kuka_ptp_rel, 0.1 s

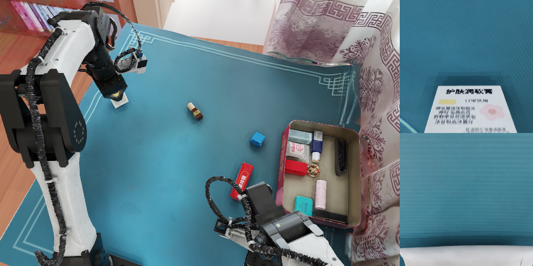R joints 39 83 40 -50 3 -48, 156 -115 22, -1 -7 -100, 100 -5 0, 67. L joints 19 133 115 -71 0 59, 429 381 53, 0 1 -100, -63 -77 -1, 45. Camera 94 18 699, 40 13 -91, 30 -95 0

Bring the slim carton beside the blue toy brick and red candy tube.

R: PTP_REL {A1 -0.54, A2 -1.14, A3 2.68, A4 -3.98, A5 -0.09, A6 -0.64}
R: GRIP(63.9)
L: PTP_REL {A1 -0.60, A2 -0.63, A3 1.87, A4 -2.26, A5 -0.03, A6 -1.14}
L: GRIP(43.9)
